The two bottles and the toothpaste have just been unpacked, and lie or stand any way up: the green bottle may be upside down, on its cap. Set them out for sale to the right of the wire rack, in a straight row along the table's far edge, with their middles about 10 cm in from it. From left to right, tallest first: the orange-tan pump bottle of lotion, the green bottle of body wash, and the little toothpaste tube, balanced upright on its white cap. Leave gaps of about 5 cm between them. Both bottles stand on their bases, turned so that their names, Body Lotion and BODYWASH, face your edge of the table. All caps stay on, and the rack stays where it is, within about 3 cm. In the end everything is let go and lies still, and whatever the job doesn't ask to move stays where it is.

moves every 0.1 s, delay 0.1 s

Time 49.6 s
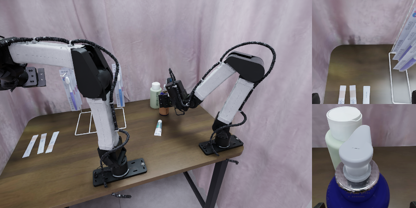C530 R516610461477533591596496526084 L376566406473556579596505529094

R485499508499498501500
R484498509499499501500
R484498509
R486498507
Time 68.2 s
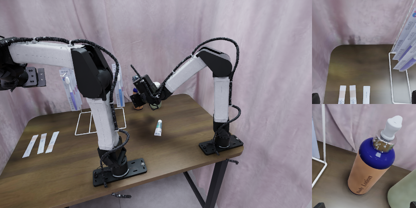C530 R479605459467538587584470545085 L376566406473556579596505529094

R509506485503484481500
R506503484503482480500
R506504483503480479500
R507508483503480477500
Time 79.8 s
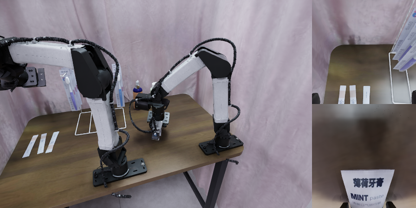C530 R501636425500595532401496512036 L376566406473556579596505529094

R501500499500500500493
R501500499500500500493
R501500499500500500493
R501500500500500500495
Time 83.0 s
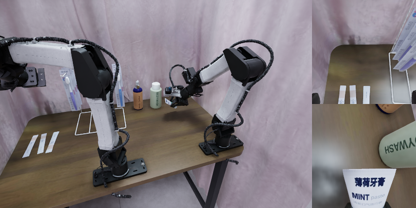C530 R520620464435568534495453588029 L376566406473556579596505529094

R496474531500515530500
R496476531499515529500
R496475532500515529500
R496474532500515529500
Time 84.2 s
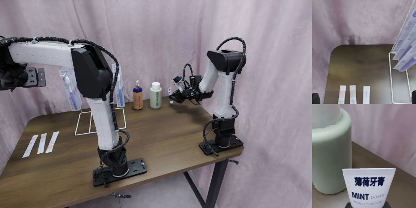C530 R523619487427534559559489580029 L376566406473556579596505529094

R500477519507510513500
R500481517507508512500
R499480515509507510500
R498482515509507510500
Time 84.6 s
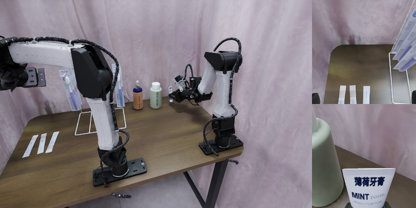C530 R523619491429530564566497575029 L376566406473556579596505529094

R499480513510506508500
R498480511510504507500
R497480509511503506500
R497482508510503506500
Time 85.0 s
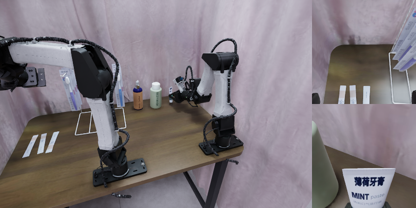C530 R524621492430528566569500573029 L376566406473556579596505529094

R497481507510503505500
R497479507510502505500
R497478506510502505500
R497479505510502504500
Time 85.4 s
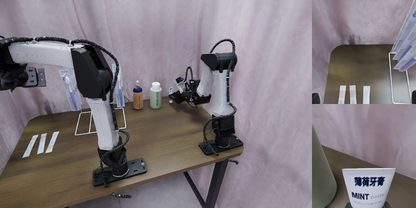C530 R524622493431527567569500572029 L376566406473556579596505529094

R497479505510502504500
R497480505510502504500
R497480505510502504500
R497480505509502504500
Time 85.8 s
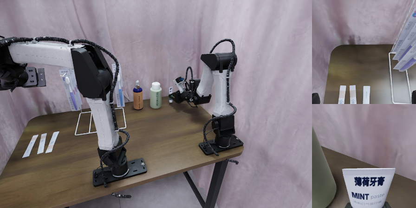C530 R524621493431526567570500572029 L376566406473556579596505529094

R497480504509502504500
R497480504509501504500
R497480504509501504500
R497480504509501504500
R497480504509501504500
R497480504509501504500
R497482504509501503500
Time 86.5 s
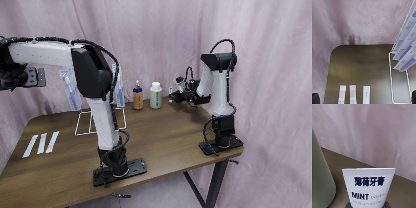C530 R524621493431525567570500572029 L376566406473556579596505529094

R497484503508501503500
R499488502506501502500
R500490502505501502500
R500492502504501501500
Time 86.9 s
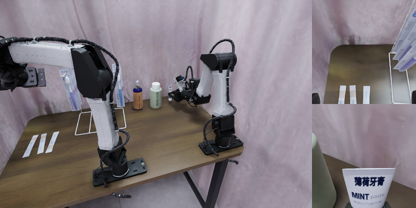C530 R523618494430522568570499572029 L376566406473556579596505529094

R500492502504501501500
R500492502504501501500
R500493502504501501500
R500493501504501501500
R500493501504501501500
R500493501504501501500
R500495502504501501500
R500499502505501501500
R500500501504501501500
R500502501504501500500
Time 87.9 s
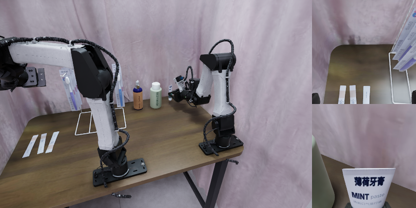C530 R523619494431521569570498571029 L376566406473556579596505529094

R500500501504500500500
R500499501504500500500
R501501501504500500500
R501502501504500500500
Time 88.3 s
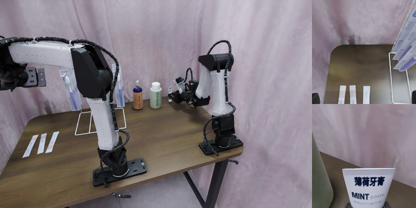C530 R523621494431521569571498571029 L376566406473556579596505529094

R501501501504500500500
R501501501504500500500
R501500501504500501500
R501499501504500501500
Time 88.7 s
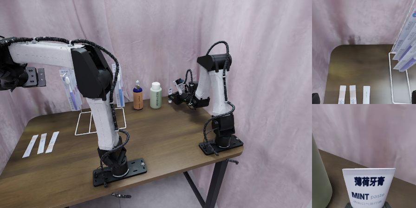C530 R523623494431521569571498571029 L376566406473556579596505529094

R501500501504500500500
R501500501504500500500
R501502501504500500500
R501504500503500500500
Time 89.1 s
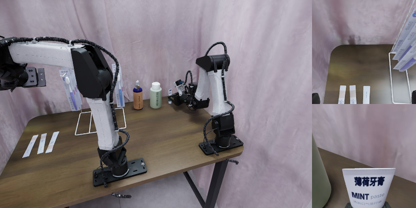C530 R523624495431520570571497571029 L376566406473556579596505529094

R501504500
R501504500
R501504500
R501504499
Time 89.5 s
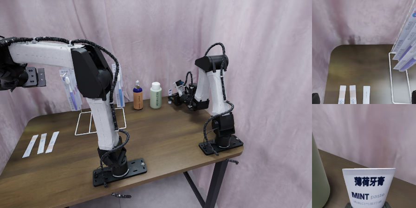C530 R523624495431518570571496571029 L376566406473556579596505529094

R501504499
R501504499
R501504500
R501504500
R501504499
R501504500
R501504499
R501504499
R501504499
R501504499
R501504500
R501504499
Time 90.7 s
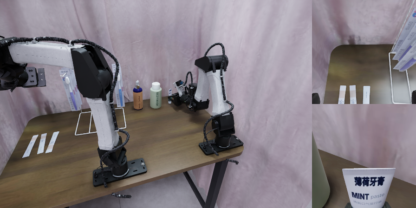C530 R523624495431517570571496571029 L376566406473556579596505529094

R501503499
R501503499
R501504499
R501504499
R501504499
R501504499
R501504499
R501503499
R501503499
R500500500500500500500
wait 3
R500500500500500500528
R500500500500500500528
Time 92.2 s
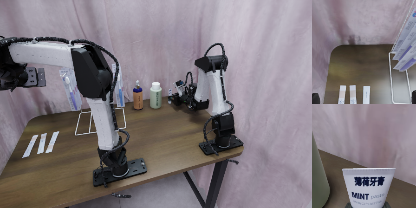C530 R523624495431517570571495571035 L376566406473556579596505529094

R500499500500500500517
R500498500
R500498500
R500498500
R500498500
R500498500
R507497495500501500500
R513496489499503500500
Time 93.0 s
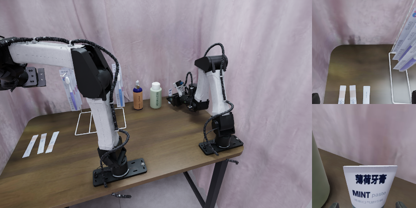C530 R523625494431518570571496571057 L376566406473556579596505529094

R522492482499504499500
R528482480501506500500
R527468479506503498500
R522464476509499495500
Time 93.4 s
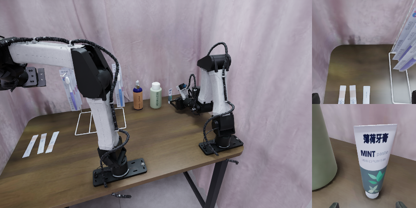C530 R529627486434524571573499568057 L376566406473556579596505529094

R511462474512492491500
R502464472513487488500
R496470470512483487500
R495477468510482486500
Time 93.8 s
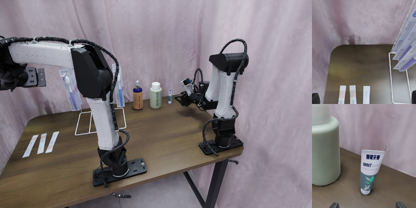C530 R534614480433519572570483569057 L376566406473556579596505529094

R495484467508482486500
R495486466507483486500
R495488467506483487500
R496488468506484488500
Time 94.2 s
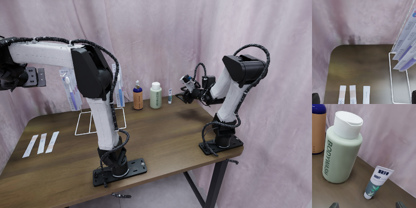C530 R533605472427520565556464574057 L376566406473556579596505529094

R496488473505486490500
R496486477505487492500
R496484482505489494500
R497483485505490496500
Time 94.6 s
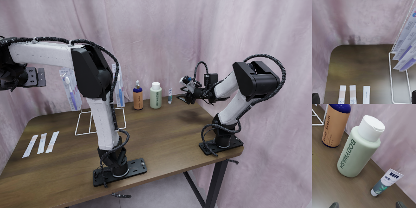C530 R532603464422525558543454578057 L376566406473556579596505529094

R497485489503492498500
R497486493503494499500
R497486496502496501500
R498484497503496502500
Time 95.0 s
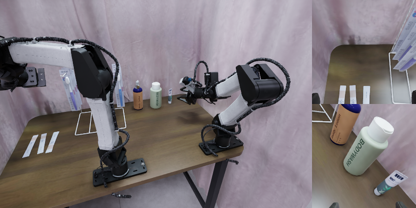C530 R532603461421528555537452579057 L376566406473556579596505529094

R497483498503496502500
R497482499504496502500
R497481499504497503500
R497481499504497503500
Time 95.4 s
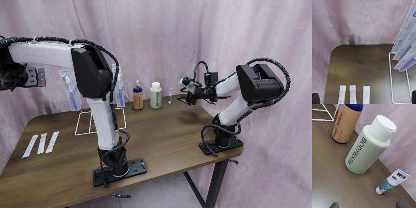C530 R532604461421529554537452580057 L376566406473556579596505529094

R497481499504497503500
R498481499504497503500
R497481499504497503500
R497481499504497503500
R497481499504497503500
R497481499504497503500
R497482499504497503500
R498484500503497502500
R499490500
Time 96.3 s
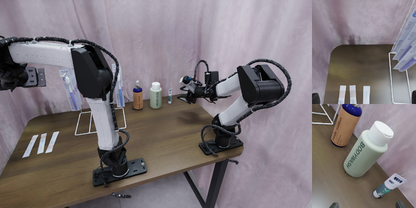C530 R531601461420527554536450579057 L376566406473556579596505529094

R500495499
R500496499
R500496499
R500496500
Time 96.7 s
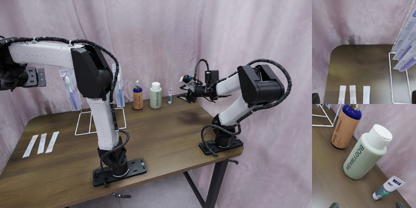C530 R531600461419526553536450579057 L376566406473556579596505529094

R500495500
R500495500
R500495500
R500495500
R500495500
R500495500
R500496500
R500497500
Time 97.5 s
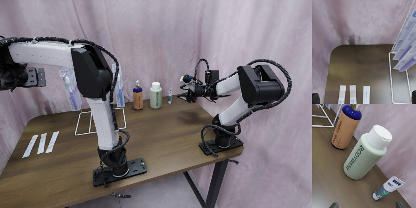C530 R531599461419526553536450579057 L376566406473556579596505529094

hold
hold
hold
hold
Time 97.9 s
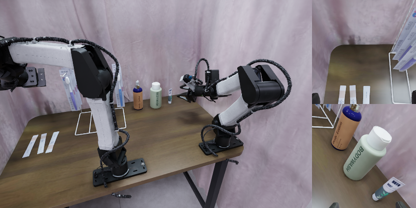C530 R531599461419526552536450579057 L376566406473556579596505529094

hold
hold
hold
hold
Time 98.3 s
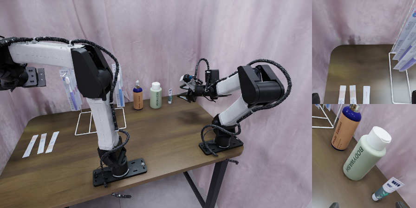C530 R531599461419526552536450579057 L376566406473556579596505529094

done
